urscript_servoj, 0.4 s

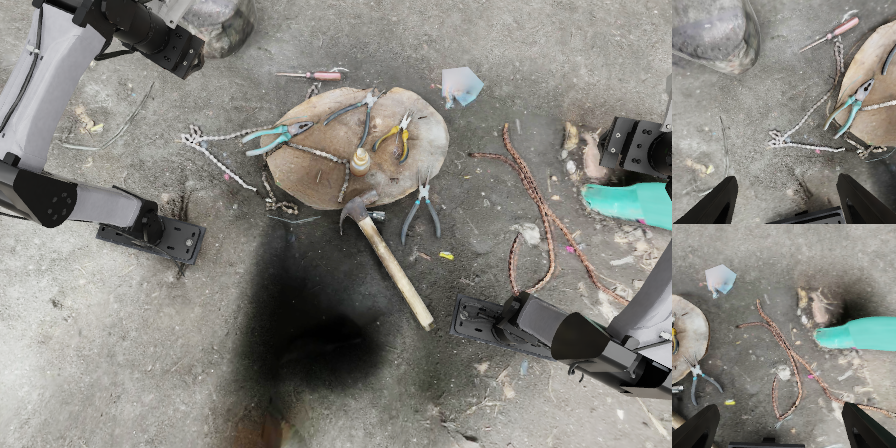R joints -13 76 98 -85 -6 -13, 274 -409 316, 45 2 -89, 3 -100 0, 92. L joints -9 79 88 -79 1 8, 283 323 256, 32 -6 -94, -29 -96 -3, 74. Camera -97 -49 979, 21 6 -98, 26 -97 0
servoj([-0.2202, 1.3310, 1.7097, -1.4756, -0.1058, -0.2232]) # right
rq_move(0) # right
servoj([-0.1601, 1.3821, 1.5400, -1.3816, 0.0228, 0.1347]) # left
rq_move(51) # left

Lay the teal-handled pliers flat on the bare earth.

servoj([-0.3065, 1.4579, 1.4833, -1.3147, -0.0213, 0.1108]) # left
rq_move(71) # left
